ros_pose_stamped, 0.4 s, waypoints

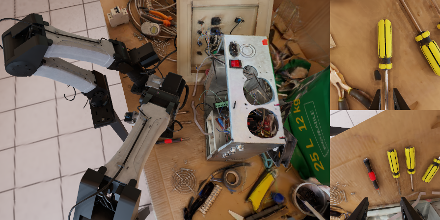R 203 32 105, 5 6 -100, 39 92 7, 48. L 207 195 24, 34 -26 -90, -60 -80 0, 20. Camera 146 -170 817, 10 34 -94, 96 -28 0
right_pose: {position: {x: 0.2030, y: 0.0324, z: 0.1046}, orientation: {x: 0.200, y: 0.979, z: 0.034, w: 0.017}}
right_gripper: {position: 0.0476}
left_pose: {position: {x: 0.2067, y: 0.1952, z: 0.0242}, orientation: {x: 0.925, y: -0.310, z: 0.209, w: 0.070}}
left_gripper: {position: 0.0197}

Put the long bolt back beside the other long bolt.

right_pose: {position: {x: 0.2028, y: 0.0323, z: 0.1048}, orientation: {x: 0.199, y: 0.979, z: 0.034, w: 0.017}}
right_gripper: {position: 0.0482}
left_pose: {position: {x: 0.2015, y: 0.1987, z: 0.0383}, orientation: {x: 0.926, y: -0.309, z: 0.208, w: 0.070}}
left_gripper: {position: 0.0204}
